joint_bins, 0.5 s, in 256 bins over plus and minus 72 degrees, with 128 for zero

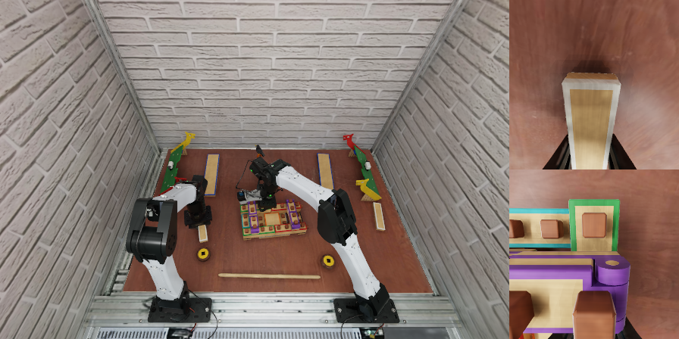R joints 40 138 125 -70 -9 -57, 366 32 66, -2 20 -98, 99 12 0, 31. L joints -5 105 64 -52 0 -19, 295 278 26, -7 0 -100, 25 -97 -2, 31. Camera -118 65 903, 63 0 -78, 0 -100 0

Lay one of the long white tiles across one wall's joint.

128 128 127 128 128 128 0 128 126 132 122 128 129 0
